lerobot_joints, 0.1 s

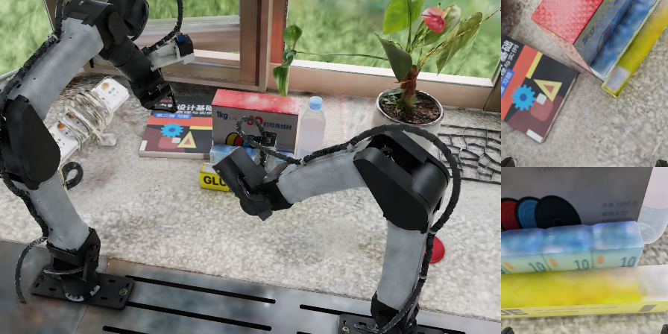R joints 65 97 54 -9 51 48, 283 -18 112, 87 2 -50, -1 -100 -6, 92. L joints -11 84 97 -74 16 43, 316 204 283, 40 -35 -85, -81 -56 -15, 89. Camera -448 -105 833, 72 12 -68, 18 -98 2
{"right_j1.pos": 64.6, "right_j2.pos": 97.2, "right_j3.pos": 54.3, "right_j4.pos": -8.7, "right_j5.pos": 50.6, "right_j6.pos": 48.1, "right_grip.pos": 99, "left_j1.pos": -10.6, "left_j2.pos": 83.8, "left_j3.pos": 96.6, "left_j4.pos": -74.2, "left_j5.pos": 15.6, "left_j6.pos": 43.1, "left_grip.pos": 96}

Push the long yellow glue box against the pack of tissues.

{"right_j1.pos": 57.2, "right_j2.pos": 79.4, "right_j3.pos": 50.9, "right_j4.pos": -25.0, "right_j5.pos": 41.8, "right_j6.pos": 43.1, "right_grip.pos": 100, "left_j1.pos": -10.6, "left_j2.pos": 83.8, "left_j3.pos": 96.6, "left_j4.pos": -74.2, "left_j5.pos": 15.6, "left_j6.pos": 43.1, "left_grip.pos": 96}
